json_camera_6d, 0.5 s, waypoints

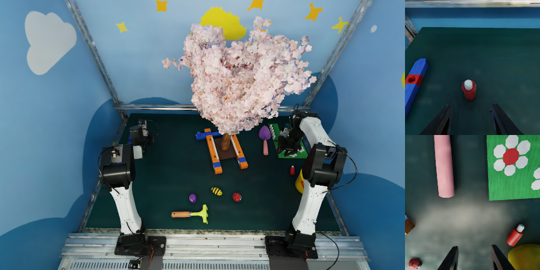R 410 92 941, -14 66 74, 98 19 1, 37. L -322 -1 1059, -6 -33 94, 100 -5 4, 44. Camera 870, 1 -64 -77
{"right": {"position": [0.410, 0.092, 0.941], "rotation": [0.133, -0.730, 0.670, 0.981, 0.192, 0.014], "gripper": 0.037}, "left": {"position": [-0.322, -0.001, 1.059], "rotation": [-0.031, -0.941, -0.336, 0.998, -0.048, 0.041], "gripper": 0.044}}

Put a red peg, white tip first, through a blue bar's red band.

{"right": {"position": [0.471, 0.127, 0.935], "rotation": [0.236, -0.668, 0.706, 0.970, 0.198, -0.137], "gripper": 0.038}, "left": {"position": [-0.325, -0.005, 1.057], "rotation": [-0.031, -0.935, -0.353, 0.998, -0.051, 0.046], "gripper": 0.044}}
